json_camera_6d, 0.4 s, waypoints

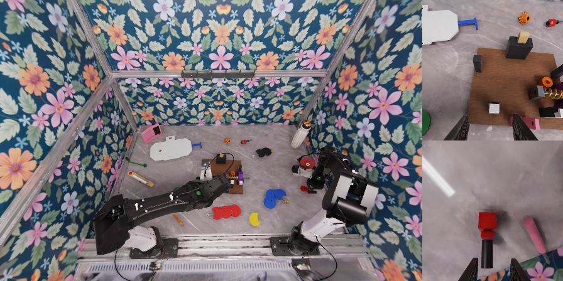R 513 229 875, 10 64 76, 56 -67 49, 32. L -16 176 798, 2 -20 98, 100 -2 -3, 45. Camera 883, 0 -64 -77
{"right": {"position": [0.513, 0.229, 0.875], "rotation": [-0.825, -0.372, 0.426, 0.556, -0.668, 0.494], "gripper": 0.032}, "left": {"position": [-0.016, 0.176, 0.798], "rotation": [-0.029, -0.979, -0.200, 0.999, -0.024, -0.026], "gripper": 0.045}}

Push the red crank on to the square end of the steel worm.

{"right": {"position": [0.509, 0.239, 0.876], "rotation": [-0.832, -0.361, 0.421, 0.549, -0.646, 0.531], "gripper": 0.032}, "left": {"position": [-0.132, 0.160, 0.780], "rotation": [0.007, -0.999, -0.054, 1.000, 0.008, -0.008], "gripper": 0.045}}
